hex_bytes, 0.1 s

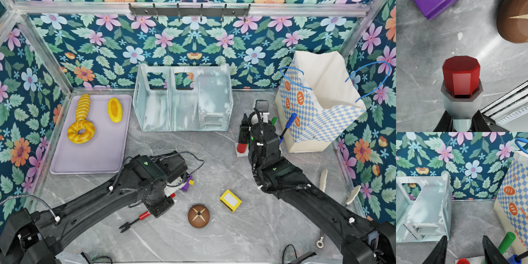R 182 618 438, 4 28 96, 100 -2 -3, 45. L -115 743 196, -4 100 -1, 64 1 -76, 21. Camera 853, 1 85 53, 100 -1 0

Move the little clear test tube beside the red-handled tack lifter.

7927BE81D80F7FB7EE82A7CF79E82E7FE802811E35
